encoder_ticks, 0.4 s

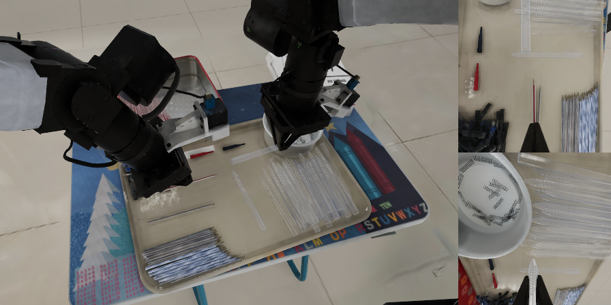R joints 37 110 87 -66 -4 108, 279 -79 86, -4 7 -100, -94 -34 1, 9. L joints -38 81 48 -35 16 27, 212 82 84, 12 -45 -89, -94 -35 4, 2. Camera -73 44 497, 63 -6 -78, -6 -100 3
2474,3296,3037,1292,1997,3271,9,1610,2964,2599,1648,2230,2358,2

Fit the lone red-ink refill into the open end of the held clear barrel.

2474,3296,3037,1293,1997,3271,6,1605,2970,2620,1661,2212,2350,0
